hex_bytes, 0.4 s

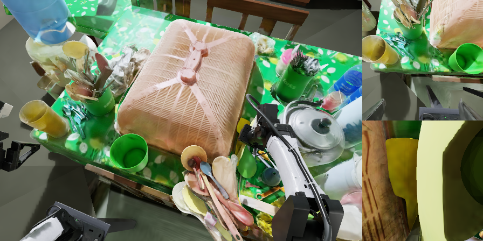R 263 740 295, -5 95 31, 89 18 -42, 7. L -406 454 174, 20 83 52, 94 -1 -34, 92. Camera 768, 0 89 46, 100 0 0

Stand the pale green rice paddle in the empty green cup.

8A27896358138E073CF8C800800800800800800000
